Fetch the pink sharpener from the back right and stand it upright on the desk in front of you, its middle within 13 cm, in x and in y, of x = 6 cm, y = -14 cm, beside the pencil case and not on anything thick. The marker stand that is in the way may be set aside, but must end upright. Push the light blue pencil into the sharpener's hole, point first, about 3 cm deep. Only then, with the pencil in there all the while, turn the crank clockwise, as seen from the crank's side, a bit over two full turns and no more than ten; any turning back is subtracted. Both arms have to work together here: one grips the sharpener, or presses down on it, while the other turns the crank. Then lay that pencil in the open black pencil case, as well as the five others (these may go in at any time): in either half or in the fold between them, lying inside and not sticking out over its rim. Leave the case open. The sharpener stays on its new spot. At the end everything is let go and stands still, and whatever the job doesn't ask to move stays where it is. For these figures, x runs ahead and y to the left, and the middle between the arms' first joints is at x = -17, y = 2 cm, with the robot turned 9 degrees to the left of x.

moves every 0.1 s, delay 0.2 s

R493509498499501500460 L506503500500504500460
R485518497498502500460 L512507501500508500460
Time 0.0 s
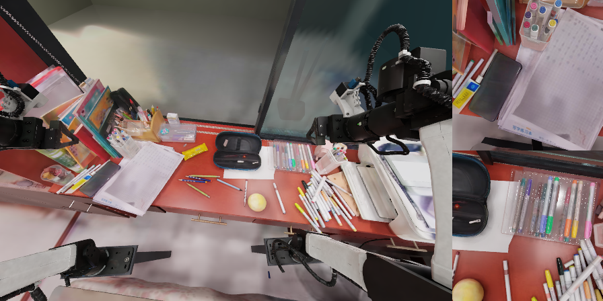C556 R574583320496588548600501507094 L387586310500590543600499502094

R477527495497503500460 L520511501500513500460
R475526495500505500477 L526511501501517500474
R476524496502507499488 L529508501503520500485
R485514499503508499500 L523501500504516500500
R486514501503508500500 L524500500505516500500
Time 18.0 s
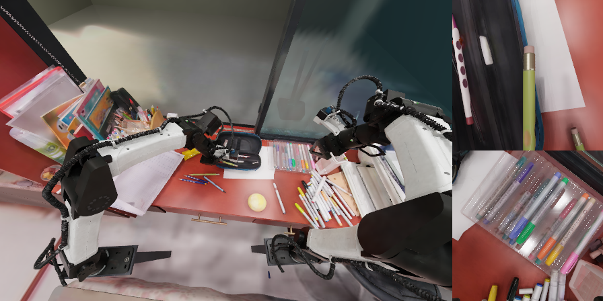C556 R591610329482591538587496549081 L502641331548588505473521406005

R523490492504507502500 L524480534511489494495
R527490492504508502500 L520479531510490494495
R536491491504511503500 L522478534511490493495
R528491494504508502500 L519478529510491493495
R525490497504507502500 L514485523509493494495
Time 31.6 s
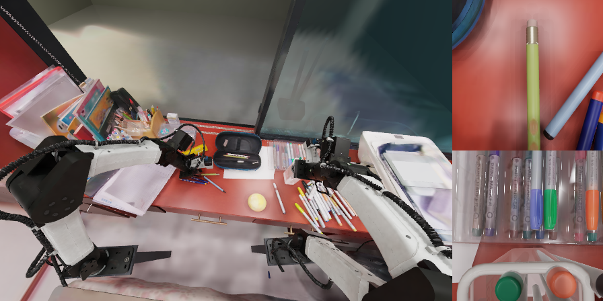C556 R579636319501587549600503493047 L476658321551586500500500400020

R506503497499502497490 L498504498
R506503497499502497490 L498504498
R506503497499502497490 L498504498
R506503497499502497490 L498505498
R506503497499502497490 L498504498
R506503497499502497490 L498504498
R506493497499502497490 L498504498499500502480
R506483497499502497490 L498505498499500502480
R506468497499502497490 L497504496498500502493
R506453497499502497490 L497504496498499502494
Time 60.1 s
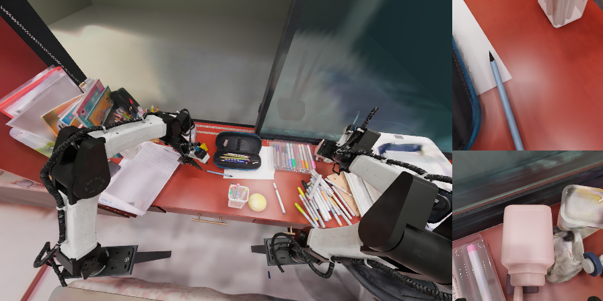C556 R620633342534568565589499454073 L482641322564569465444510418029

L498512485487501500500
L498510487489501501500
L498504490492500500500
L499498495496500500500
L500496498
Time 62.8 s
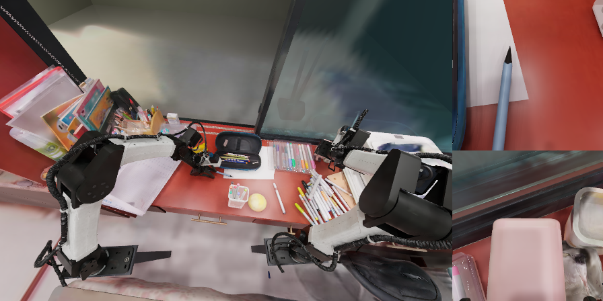C556 R624644349533571563589499454068 L492656320573564475474493404029

R507503512503501498500 L506498505507498499500
R506500511503501498500 L505501504506498499500
R506500510502501498500 L505504503506498500500
R505501509 L505505503506499500500
R505502509 L505507503505499500500
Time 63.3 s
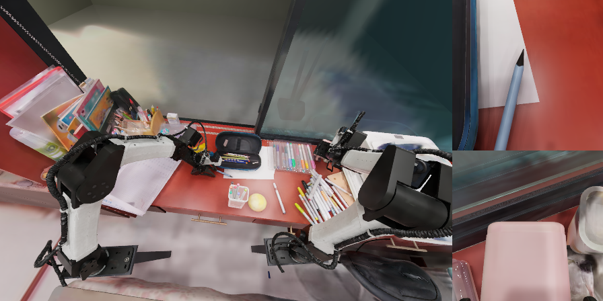C556 R625646350534570563589499454068 L493656322574564477475495403029

R504501507 L504510502505499500500
R503500505 L504511501504499501500
R502499503 L503511500504499501500
R501499501 L503510501504499501500
L503510500503499501500
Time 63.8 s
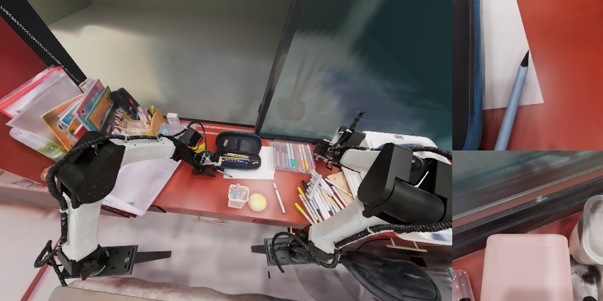C556 R626646352534568564589499454068 L493656322574564479475497403029

L503510500503499501500
L503510500503499502500
L503509500503499502500
L503506500
L501504501
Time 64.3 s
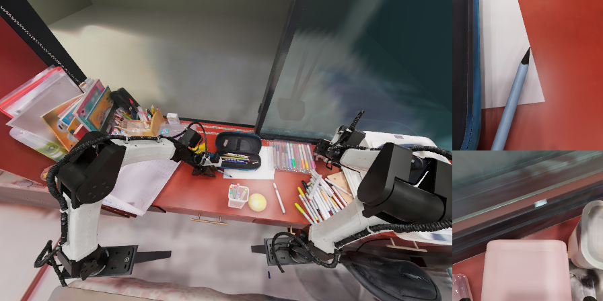C556 R626646353535568564589498454068 L494658322574565480475499403029

L499503501
L498503500
L498503499
L498503499
L498503499
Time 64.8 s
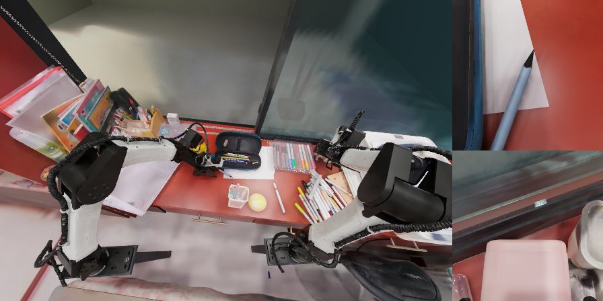C556 R626646352535568564589499453068 L494658323574565482475501403029

L498503499
L498503499
L498503499
L498503499
L498496499
L498490499
L498477499
L498464499
L497457500
L498450501
L495451512503506496490
L491454522504511494490
L487461527505516493494
L480477523501517494500
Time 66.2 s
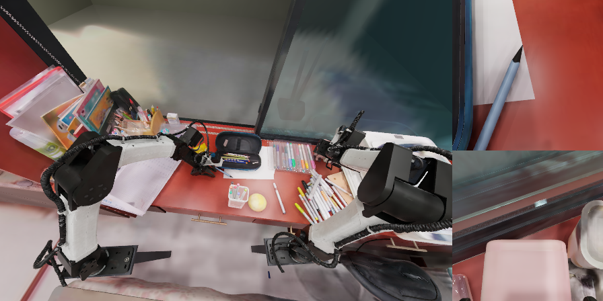C556 R626646352535568564589499453068 L493652323570568479473498404020

L480490508496516496500
L484490499495516495500
L489483497496515494500
L492478500497513492500
L494477499497511492500
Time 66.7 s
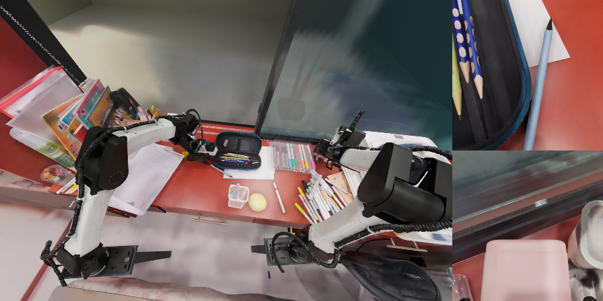C556 R626646352535568564589499453068 L486652334565570470459499409020

L492479500496508492500
L494479499496506493500
L495479499496506493500
L496479500497506493500
L496480501497505493500
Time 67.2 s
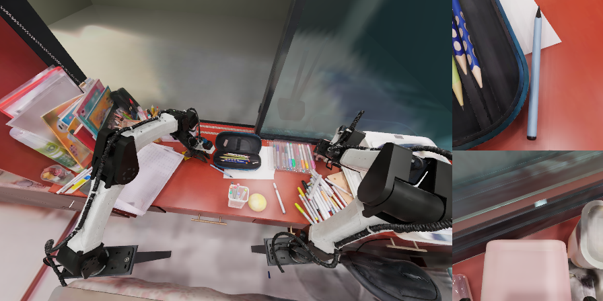C556 R626646352535568564589499453068 L483652336562570464450499413020

L496481498496503493500
L497481496496502493500
L499480496496501493500
L501480497497501493500
L502480498497500493500
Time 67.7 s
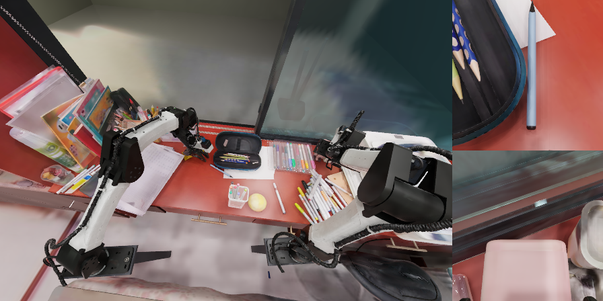C556 R626646352535568564589499453068 L482652336560569461446499416020

L501480499498500493500
L502482499498500493500
L502486499498500495500
L502491499499500496500
L502496498
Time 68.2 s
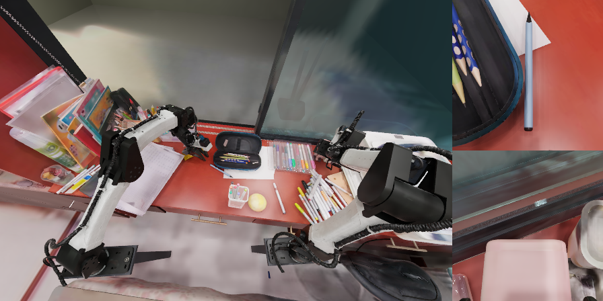C556 R626646352535568564589499453068 L482648337563566459446500416020

hold
hold
hold
hold
hold
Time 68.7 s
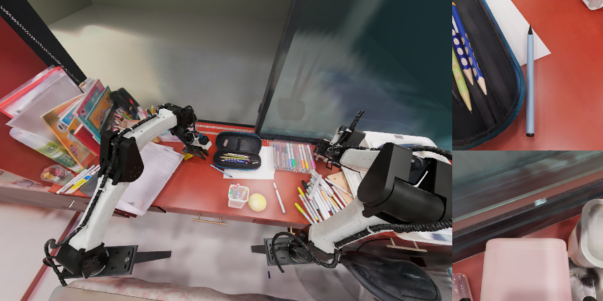C556 R626646352535568564589499453068 L482647336565564458446500416020

hold
L501498502
L501498503
L501498502
L501498502
R501500500500500500471 L504498500
R501500500500500500471 L507499497
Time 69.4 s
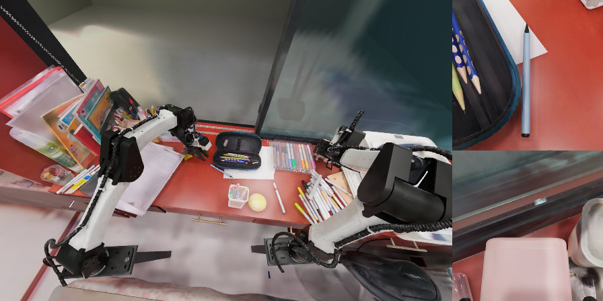C556 R626646352535568564589499453068 L482648336564564458446499416020

R500500500500500500485 L512501493501501500500
R501500500500500500491 L516498490
R500495499500500500491 L519494491503502499500
R499490498500500500491 L518491491503502499500
R498475496 L513492497504501499500
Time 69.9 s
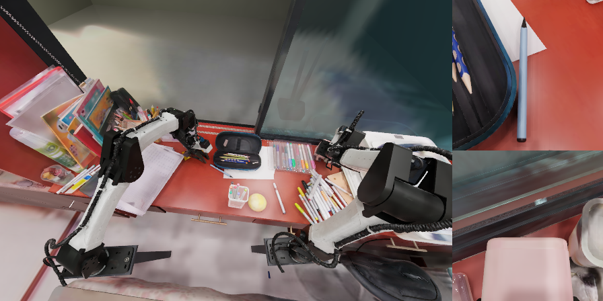C556 R626646352535568564589499454048 L484652333563564456445496416020

R497461493 L508496500503500499500
R497455494 L505497501
R500442500504498498490 L504499501
R502433505506497497490 L504503501
R503432507507496496490 L504503501
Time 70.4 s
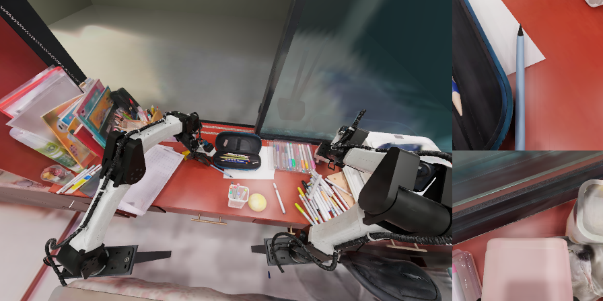C556 R623642348532573560589499454048 L486654332563564456444498417020

R490437503507488497490 L505504502
R477445498507482497490 L504506501
R477456496506482498490 L504505500
R471464494506480497490 L504507500
R465474492505478497490 L504508500
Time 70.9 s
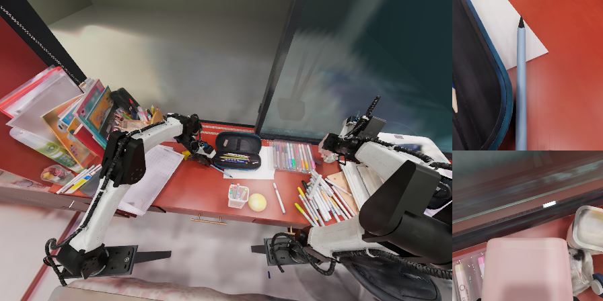C556 R618627347525572565593500464048 L486657332564564457444500417020

R464480491505479498490 L503508499
R460483489505478498490 L503508498
R456482490506476498490 L503507498
R457481492506477498490 L503505499
R455481492507476498490 L502505497
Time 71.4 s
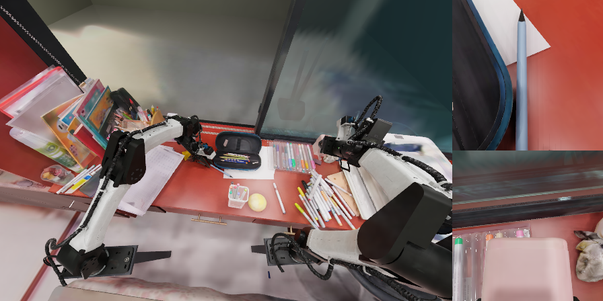C556 R607625341511573568599501484048 L487658332564564458444501417020

R454482491507475498490 L502505495
R457484491506477499490 L501505495
R456484490506477499490 L499505493
R454484489506476499490 L498505490500500503500
R456485489506477499490 L497505489500500504500
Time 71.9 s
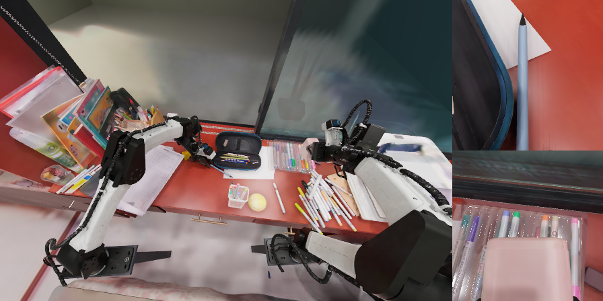C556 R592624337493572569600501508048 L487658332566562458445502417020

R455485487506476500490 L499505490500499504500
R454486486506476500490 L501505490501498504500
R457487487505477501490 L502505491501497505500
R454487486505477501490 L504504491501496505500
R453487485506476501490 L507504492502495505500
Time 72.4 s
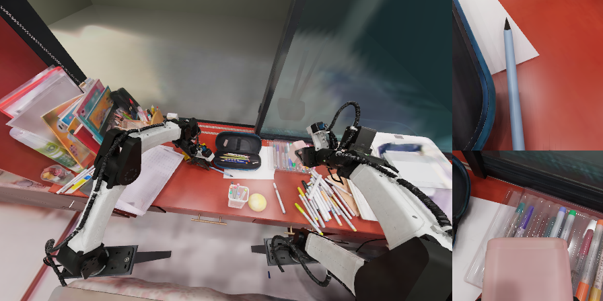C556 R576623332476572566594501533048 L486658328567561458446501416020

R456487485506478501490 L507505493502495505500
R455487484505477502490 L508505493502494505500
R454488483505477502490 L509504495503493505500
R457488484505478502490 L508504496503493505500
R456488483505477503490 L509504496503493504500
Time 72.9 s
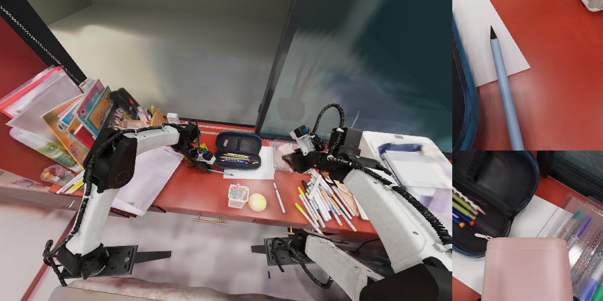C556 R561623327461571558584501555048 L488658324569561462452499412020

R455488482505477503490 L509504497503492504500
R458488483505479503490 L508504497503493504500
R457488482505478503490 L508504498503494504500
R456488481504478503490 L507504500503495504500
R459488482504479504490 L505504501503496504500
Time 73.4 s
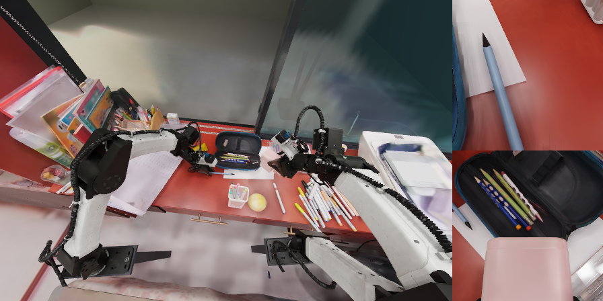C556 R546623322448571547568501574048 L490658322572561467459499409020

R464488484504477504490 L504504501503497504500
R470487487504474504490 L503504501503498504500
R477487492503471504490 L503504501503499504500
R483484496504469505490 L502504501503499504500
R488487497505468506490 L501504501503499504500
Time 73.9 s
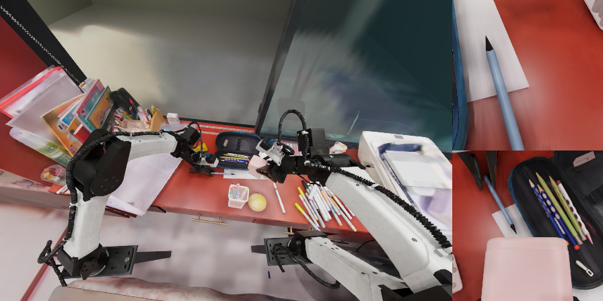C556 R534625316438572530546503589048 L491658322572561468461499408020

R491494495505468507490 L500504501502499503500
R493508493504475507490 L499504501
R493518494504481507490 L498504501
R493519494504488507490 L498504501
R494522495503493507490 L498503500
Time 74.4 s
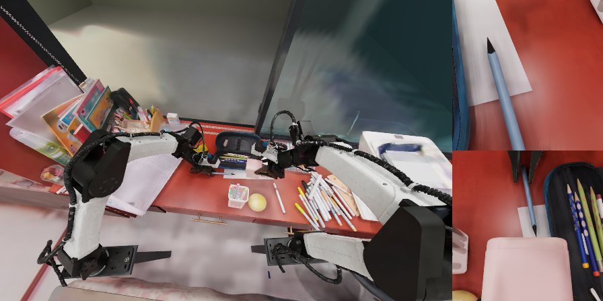C556 R532629316431572509516502599048 L491658322571564470462500408020

R494518500504496507490 L499503500
R494514504505497507490 L499503500
R494512506505498507490 L499503500
R494510505504498507490 L499503500
R494506504503498507490 L499503500
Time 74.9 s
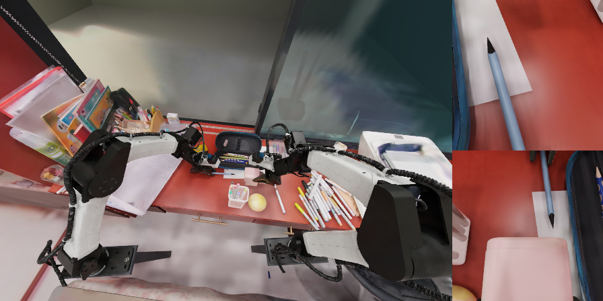C556 R532641314431572506511503599048 L491658322571564470462500408020

R494503504503498507490 L499502500
R494502503503498507490 L499502500
R494502501502499507490 L499502500
R494502501502499507490 L499502500
R495503500501499506490 L499502500
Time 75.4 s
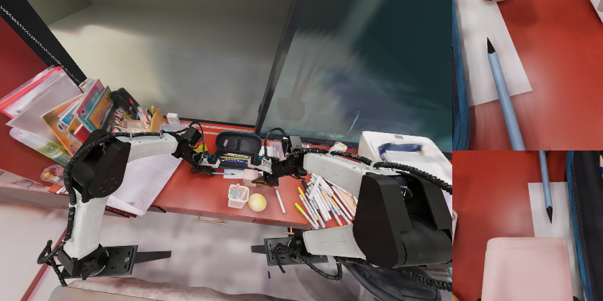C556 R531645315430572507511501599048 L491658322571564470462500408020

R497504499500499505490 L499502500
R498506498499499504490 L499502500
R499506497498499503490 L499502500
R500505497498499503490 L499502500
R500505496498500502490 L499502500
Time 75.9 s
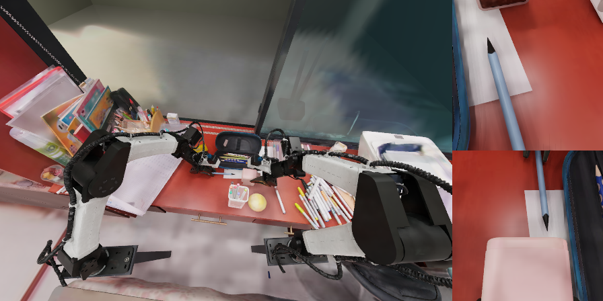C556 R530646315428569508510498599048 L491658322571564470462500408020

R500505496498500502490 L499502500
R500505496 L499502500
R501505496 L499502500
R500504496 L499502500
R500504496 L499502500
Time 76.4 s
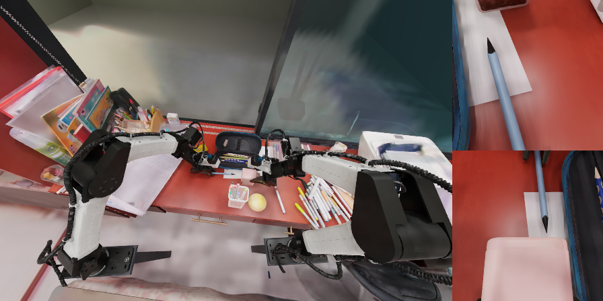C556 R530646316427567509510498599048 L491658322571564470462500408020

R500504496 L499502500
R500505496 L499502500
R500505496
R500504496 L499502500
R501505496
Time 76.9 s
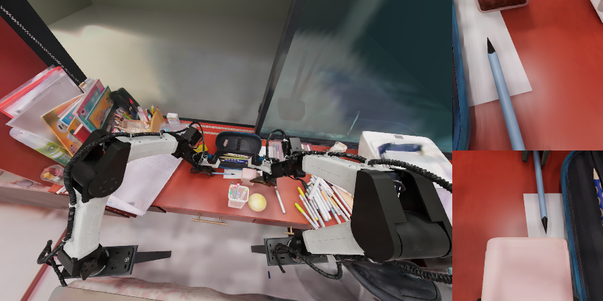C556 R530646316426566509510499599048 L491658322571564470462500408020

R501505496
R501504495 L500502501500496501500
R501504494 L501502501500492501500
R500503494 L502502502500484501500
R500503493 L504502503500478501500
R501503494 L504501504499477502500
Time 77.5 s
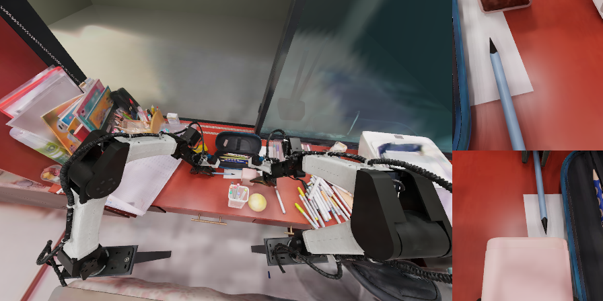C556 R530646316425566509511499599048 L492658322574563475466502406020

R501503494 L505501505498478502500
R501503494498499498490 L505501504498485502480
R502503494498499498490 L505501504498490502480
R502503495498499498490 L503501499497495501494
R501504496498499498490 L502502496498498501494
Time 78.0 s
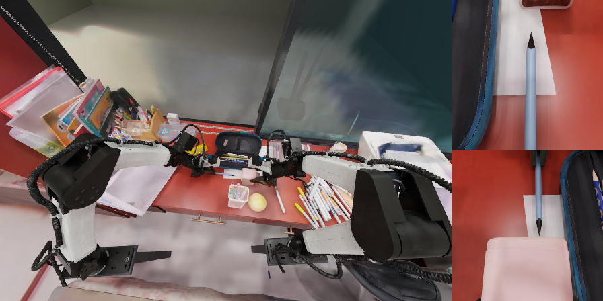C556 R530646316425566509511499599048 L492658324577564492488502401006

R501504496498499498490 L501496495498499501494
R502504497498500498490 L501491495
R502504497498500498490 L501481495
R502504497498500498490 L501472495
R502504497498500498490 L501466495
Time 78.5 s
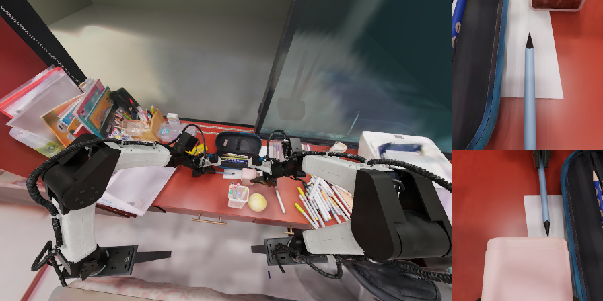C556 R530646316425566509510499599048 L492658324576564494490502400006

R502504497498500498490 L502467495
R502504497498500498490 L504464494499502497494
R502504497 L506462493500503495494
R502504497 L508460492500504494494
R501504497 L509458492501505493494
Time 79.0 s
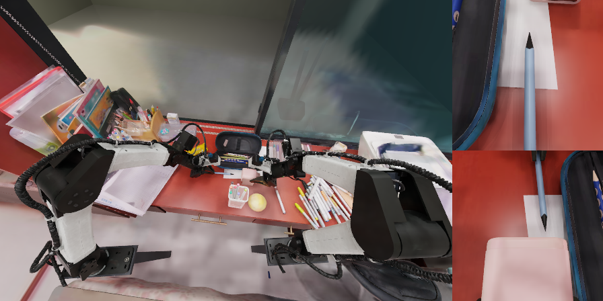C556 R530646316425566509510499599048 L490657323572569494493499400006

R501503497 L511456492501505492494
R501503497 L512457493502505491494
R501503497 L514457492502506490494
R501503497 L514458490503507489494
R501503497 L514458490503507489494
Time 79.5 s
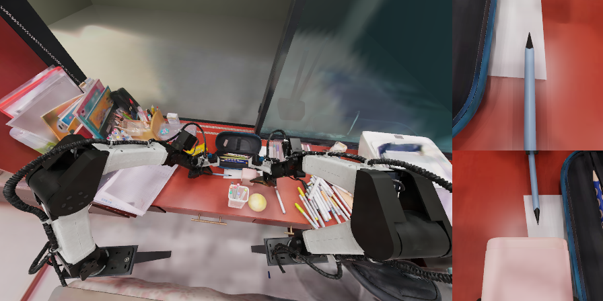C556 R530646316425566509510499599048 L488656321569572492493496400006

R501504497 L514459492503507488494
R501504497 L514460494503507488494
R501503497 L514461494503506488494
R501503497 L514461495503506488494
R501504497 L514461495503506488494
